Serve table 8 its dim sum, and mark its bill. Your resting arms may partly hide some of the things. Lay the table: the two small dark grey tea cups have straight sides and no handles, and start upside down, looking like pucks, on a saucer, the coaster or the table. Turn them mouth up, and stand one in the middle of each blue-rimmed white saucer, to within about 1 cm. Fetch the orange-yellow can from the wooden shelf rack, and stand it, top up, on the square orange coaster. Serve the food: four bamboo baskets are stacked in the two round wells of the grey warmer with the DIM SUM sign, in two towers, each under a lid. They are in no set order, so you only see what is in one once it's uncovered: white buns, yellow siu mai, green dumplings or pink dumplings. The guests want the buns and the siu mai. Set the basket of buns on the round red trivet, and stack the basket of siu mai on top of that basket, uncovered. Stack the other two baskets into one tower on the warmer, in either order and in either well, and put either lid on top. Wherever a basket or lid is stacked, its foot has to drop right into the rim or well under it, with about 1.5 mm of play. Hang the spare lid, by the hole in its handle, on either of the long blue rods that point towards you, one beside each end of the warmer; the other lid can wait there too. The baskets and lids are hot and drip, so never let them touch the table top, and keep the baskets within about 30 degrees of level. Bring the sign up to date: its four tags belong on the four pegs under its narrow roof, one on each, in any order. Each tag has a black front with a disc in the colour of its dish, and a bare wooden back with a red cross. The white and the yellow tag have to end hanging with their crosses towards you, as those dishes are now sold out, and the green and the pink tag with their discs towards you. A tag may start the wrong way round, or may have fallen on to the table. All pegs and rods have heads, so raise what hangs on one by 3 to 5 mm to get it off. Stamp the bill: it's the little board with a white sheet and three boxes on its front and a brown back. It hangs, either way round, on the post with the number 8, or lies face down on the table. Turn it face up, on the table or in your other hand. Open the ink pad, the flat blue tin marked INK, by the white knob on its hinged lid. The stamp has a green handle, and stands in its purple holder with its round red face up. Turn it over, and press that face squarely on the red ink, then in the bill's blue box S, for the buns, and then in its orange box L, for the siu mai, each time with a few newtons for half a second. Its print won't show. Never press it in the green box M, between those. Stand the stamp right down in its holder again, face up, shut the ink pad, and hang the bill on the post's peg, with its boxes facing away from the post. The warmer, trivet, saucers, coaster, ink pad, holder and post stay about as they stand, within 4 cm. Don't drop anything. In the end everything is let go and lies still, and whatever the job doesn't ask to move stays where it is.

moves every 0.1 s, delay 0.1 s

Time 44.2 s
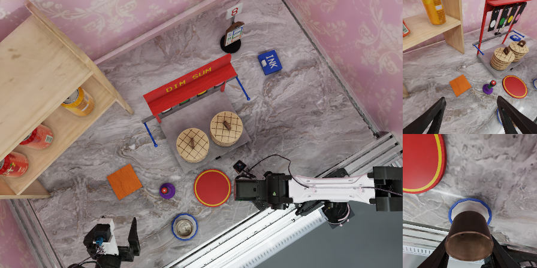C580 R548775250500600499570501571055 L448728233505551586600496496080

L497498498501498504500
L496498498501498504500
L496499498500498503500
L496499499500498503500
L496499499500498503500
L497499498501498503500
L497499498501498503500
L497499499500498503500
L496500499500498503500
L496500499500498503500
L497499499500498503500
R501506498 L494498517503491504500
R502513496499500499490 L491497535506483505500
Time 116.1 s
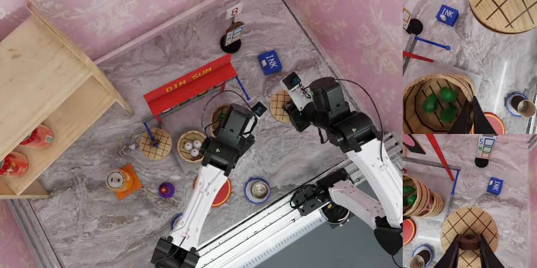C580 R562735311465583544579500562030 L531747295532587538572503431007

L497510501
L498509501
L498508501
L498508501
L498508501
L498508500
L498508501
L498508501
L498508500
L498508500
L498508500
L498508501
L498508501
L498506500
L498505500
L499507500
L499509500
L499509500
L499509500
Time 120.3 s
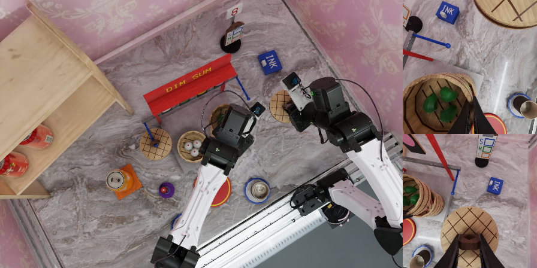C580 R562735311465583544579500562030 L530749295531587538573503432006

L500503500
L500503501
L500503501
L500501500
L500499500
L501502500
L501504500
L501504501
L501504500
L501503500
L500503500
L500503500
L501503500
L501502500
L501502500
L501502500
L501502500
L500502500
L501502500
L501502501
L501502500
L501502500
L501502500
L501502500
L501502500
L500502501
L501502500
L501502500
L501502500
L500502500
L500502500
L500502500
L500504500500500501494
L501505500
L500506500
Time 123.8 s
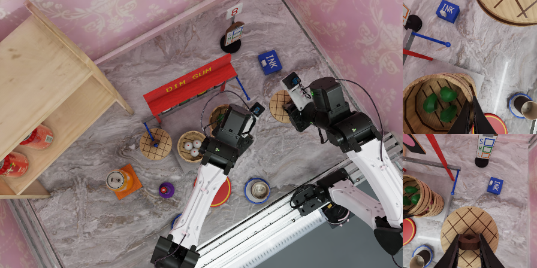C580 R562735311465583544579500562030 L530750295531587538573504432006

L501507500
L501505500
L502503500
L502501500
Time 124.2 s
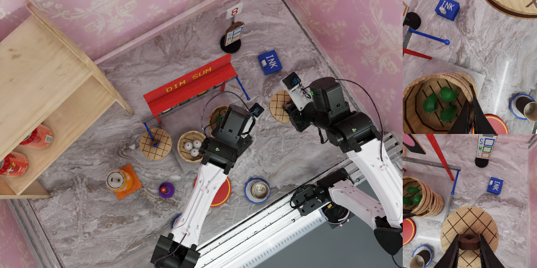C580 R562735311465583544579500562030 L529752295530588538573504432006

L502501500
hold
L502501500
L501501499
L501501499
L501501499
L501501499
L502501499
L501501499
L501501499
hold
hold
L501501499
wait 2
L501500500
L501498500
L500496500
L500495500
L500493500
L500492500
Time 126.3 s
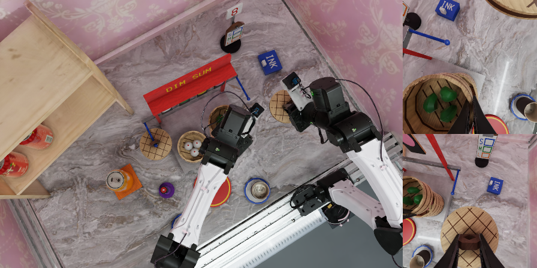C580 R562735311465583544579500562030 L529752295530588538573504432006

L500490500501501500494
L500491500
L501491499
L501489500
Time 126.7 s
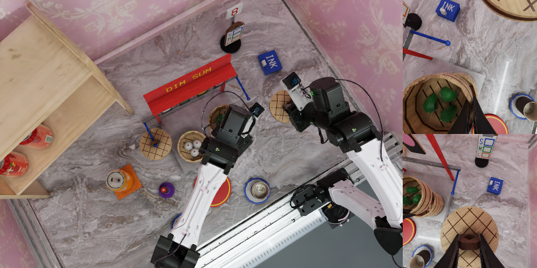C580 R562735311465583544579500562030 L529751295530588538573504432006

L501488500
L500487500
L500492499
L500494499
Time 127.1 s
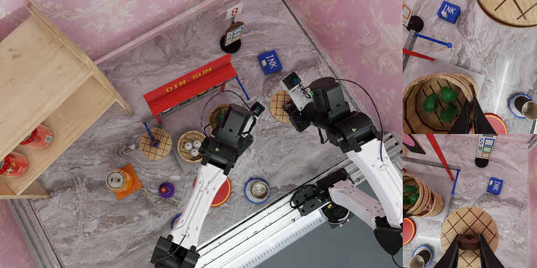C580 R562735311465583544579500562030 L530749295531587538573504432006

L500494500
L500494500
L500494500
L500494500
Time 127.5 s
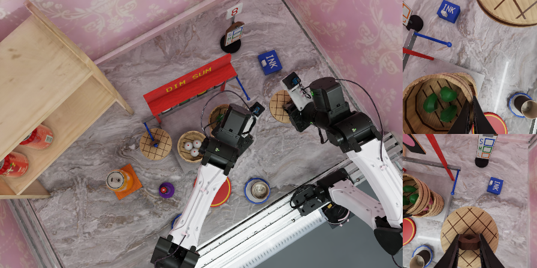C580 R562735311465583544579500562030 L529749295530587538573504432006

L500494500
L500494500
L501494500
L501494500
L500495501
L500496500
L500497500
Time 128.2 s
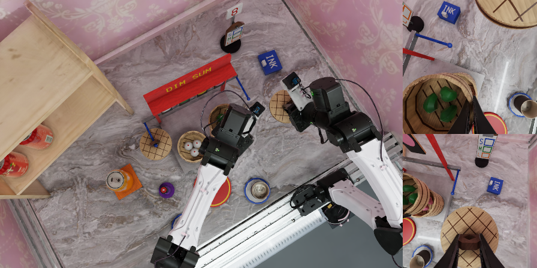C580 R562735311465583544579500562030 L529748295530587538573504432006

L501497500
L500497500
L500497500
L500497500
L501497500
L501497500
L500497501
L500497501
L500497501
L501498500
L501498500
L501498500
L501500500
L501503500500501501494
L501505500
L501507501
L501507500
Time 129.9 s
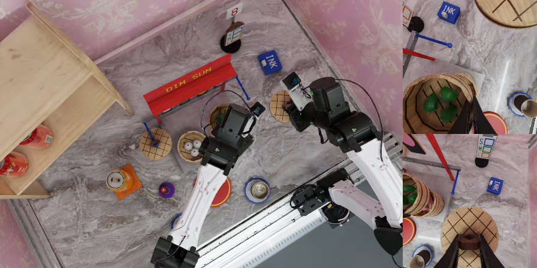C580 R562735311465583544579500562030 L529748295530587538572505431006

L502507500
L502507500
L502506500
L502507500
L502507500
L502507500
L502507500
L502507500
L501506500
L501505500
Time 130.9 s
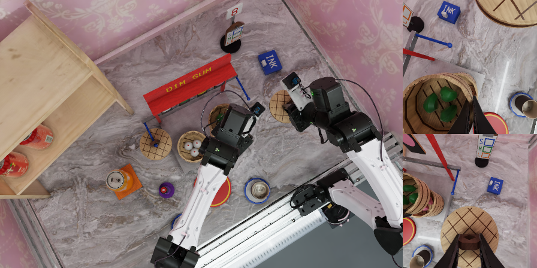C580 R562735311465583544579500562030 L529749295530587538572505431006

L501503500
L501502500
L501502499
L501502499
L501502499
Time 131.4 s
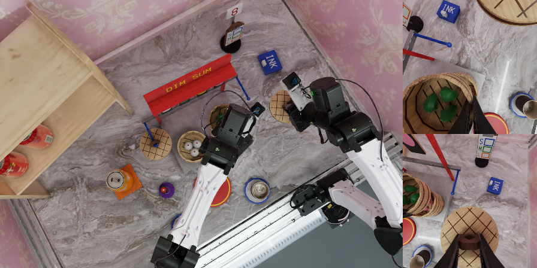C580 R562735311465583544579500562030 L529749295530587538572505431006

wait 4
L504505495497501500494
L506510491495501501494
L505513492495501501494
L503515493495501500494
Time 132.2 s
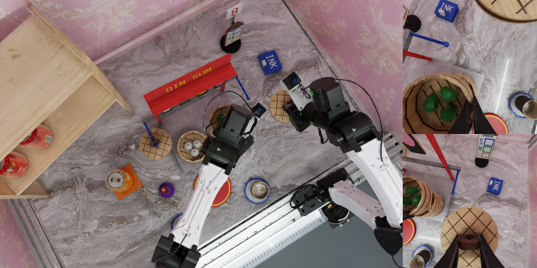C580 R562735311465583544579500562030 L531751294530588536571505430006

L500510495496500500494
L499506497
L500502498
hold
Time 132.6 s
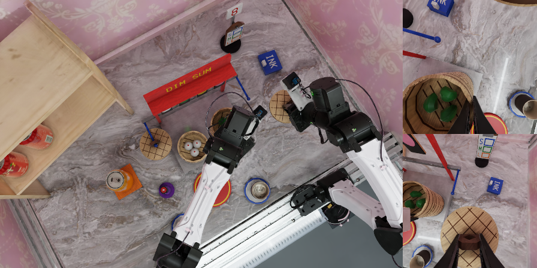C580 R562735311465583544579500562030 L531754293529589534571504430006

hold
hold
hold
hold
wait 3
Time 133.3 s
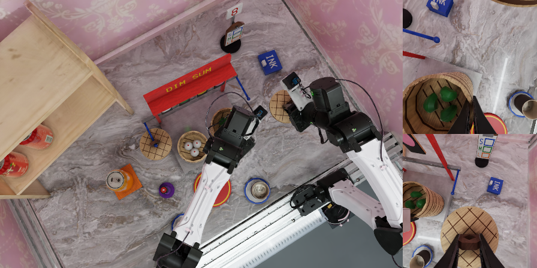C580 R562735311465583544579500562030 L531754293530589534571503429006

hold
hold
hold
hold
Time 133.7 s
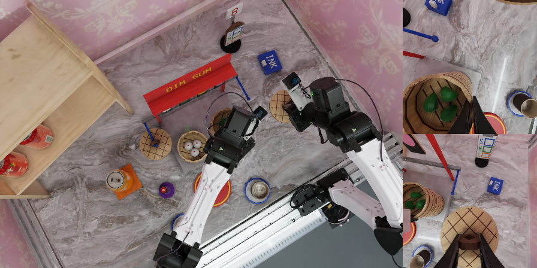C580 R562735311465583544579500562030 L531754292530589533571502430006

hold
L499500500
L499501500
hold
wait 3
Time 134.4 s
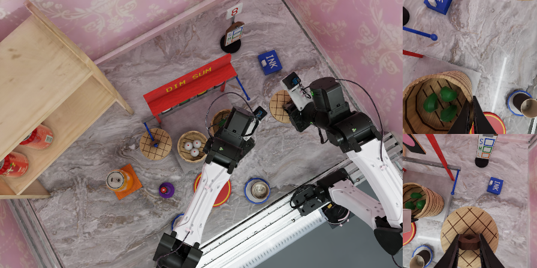C580 R562735311465583544579500562030 L531754292530590533571502430006

L499503501
L499506501
L499505501
L499502501
L499502501
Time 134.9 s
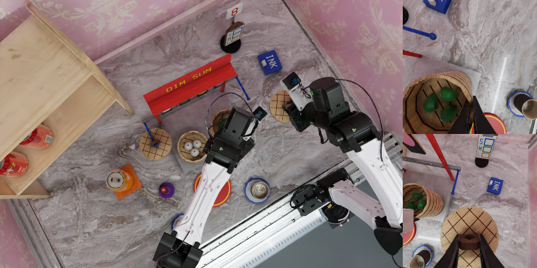C580 R562735311465583544579500562030 L531755292530590533571502430006

L499502501
L499502501
L499502501
L499502501
L499502501
L499502501500500500514
L499502501500500500514
L499502501500500500512
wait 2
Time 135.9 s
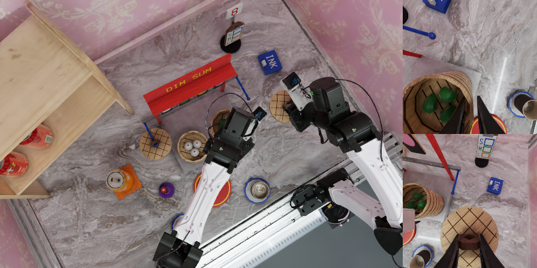C580 R562735311465583544579500562030 L531756292530590533571502430019

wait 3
L493476497503500500500
L487451494505501499500
L474446485502510504500
L463441479499519509500
L451455471496530515500
L442476463493537521500
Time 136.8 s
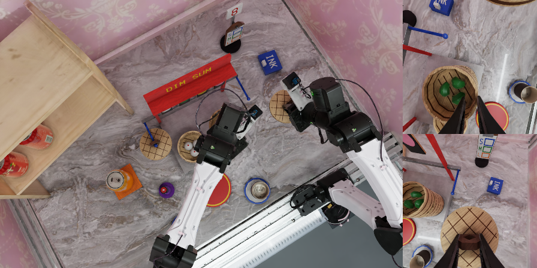C580 R562735311465583544579500562030 L522742292529590532562507422020

L439507453486542525500
L440521448482545526500
L445528453485545524500
L448536459488545523500
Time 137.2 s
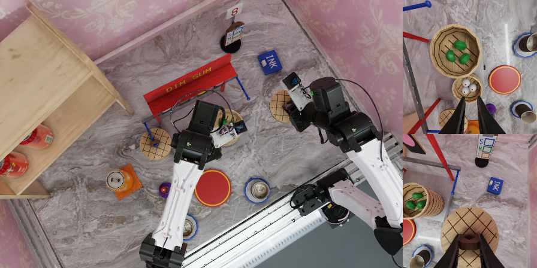C580 R562735311465583544579500562030 L504746282517598513528508404020

L463539467491534517500
L478529480496525510500
L492510494503515504500
L497500500505509502500
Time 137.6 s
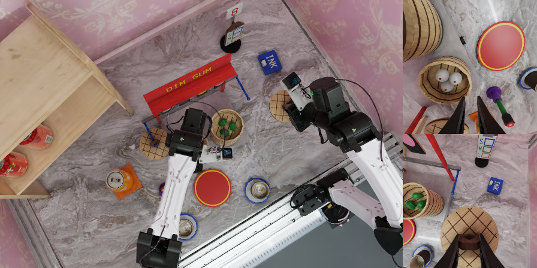C580 R562735311465583544579500562030 L495763273505600495500495400020

L498495501505505501500
L499493500505503501500
L499491497504502501500
L498488496503502502500
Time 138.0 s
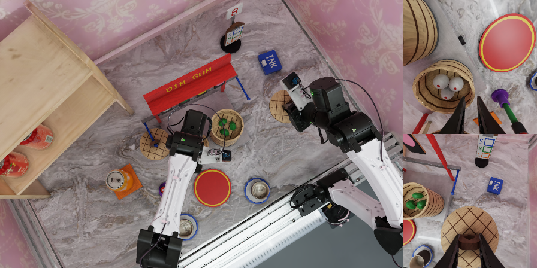C580 R562735311465583544579500562030 L495766275505600498497498400020

L498485496503502502500
L499484496502502502500
L499484495
L499484495
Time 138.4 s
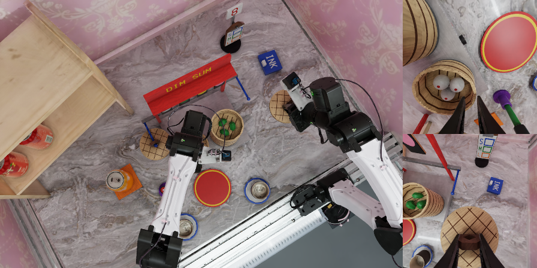C580 R562735311465583544579500562030 L494766275504600499497499400020

L499484495
L499484495
L499484495
L499484495
L499485495
L499488496
L500493497
L500498498
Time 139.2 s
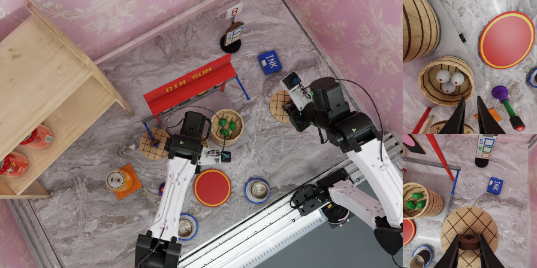C580 R562735311465583544579500562030 L494763274504600501497501400020

hold
hold
hold
hold
L498515498498508500500
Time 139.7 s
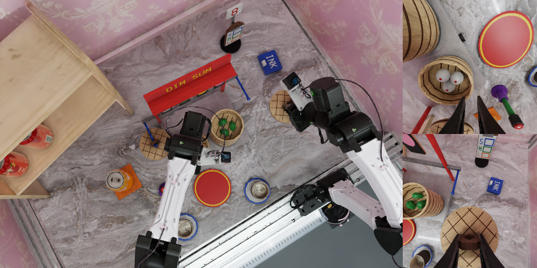C580 R562735311465583544579500562030 L494762274503600500496500400020

L496529497496516500500
L495535497496518500500
L496537498497516500500
L497533501498511500500
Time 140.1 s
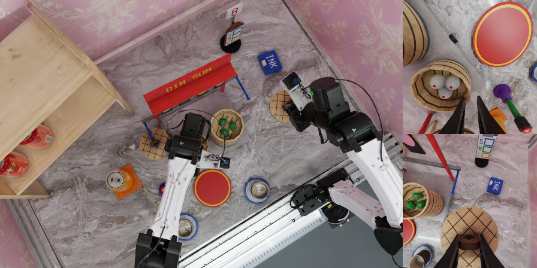C580 R562735311465583544579500562030 L493767273503600498481499402020

L498530501498506500500
L498527502498503500500
L498527500
L497525499497500500500
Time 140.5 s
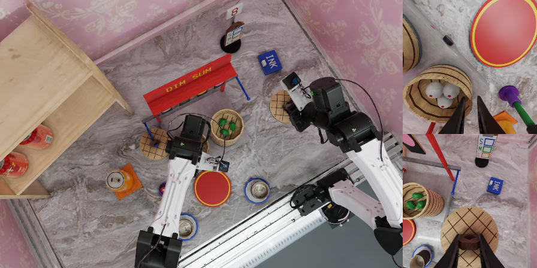C580 R562735311465583544579500562030 L494770274503600500476501403020

L497522498496500500500
L497516499497499500480
L498510499499499500480
L497511499499499500494
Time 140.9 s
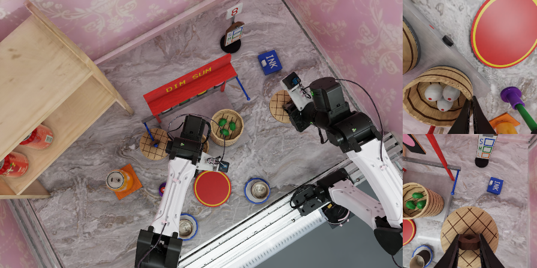C580 R562735311465583544579500562030 L493771274503600501476501403005

L500511498
L500497498
L500483498
L511483478
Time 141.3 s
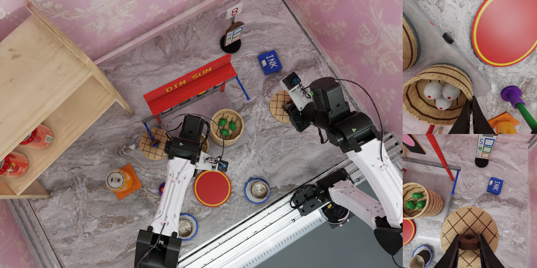C580 R562735311465583544579500562030 L493769274503600500476501403005

L523487459
L531493437
L537493433
L534496441502498498496
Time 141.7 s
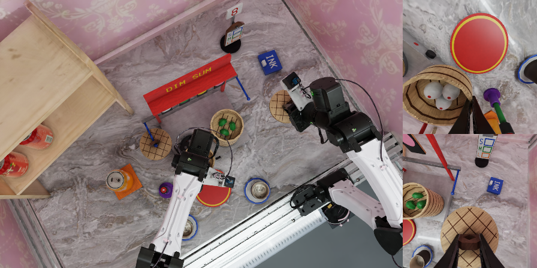C580 R562735311465583544579500562030 L500765256502600497472497404005

L530501446502496498496
L520513466501495498496
L513522483501495498496
L507523499501495498496
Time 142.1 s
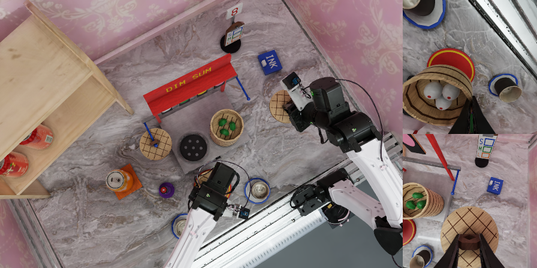C580 R562735311465583544579500562030 L507766241502600497471498404005

L504520504501495498496
L504517505501496498496
L503518503500497498496
L502517500
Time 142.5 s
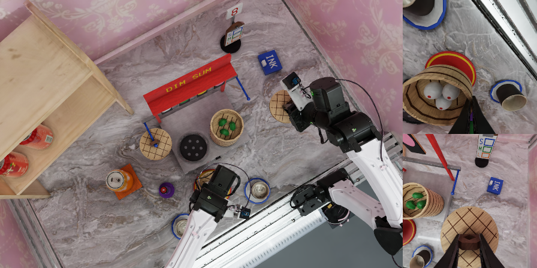C580 R562735311465583544579500562030 L508769242503600500473501404005

L502514500
L502512500
L502511499
L502511499498498500496
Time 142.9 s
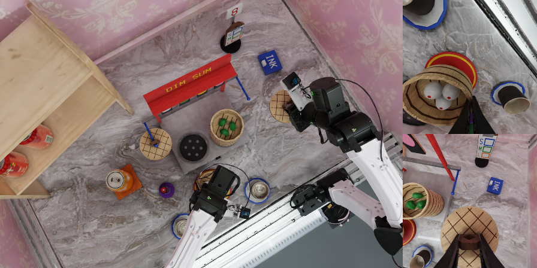C580 R562735311465583544579500562030 L508770242503600501473502404005

L501511498498498500496
L501511498498498500496
L500511499498497500496
L500511499498497500496
L500511499498498500496
L500511498497498500496
L500511498497498500496
L500511498497498500496
L501511498497498500496
L501511498497498500496
L501510498
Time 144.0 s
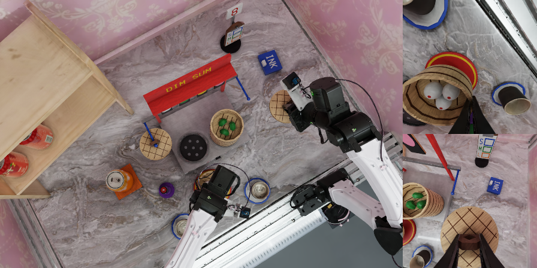C580 R562735311465583544579500562030 L508770242503600500474501404005

L501509498
L501509498
L501508498
L501506499
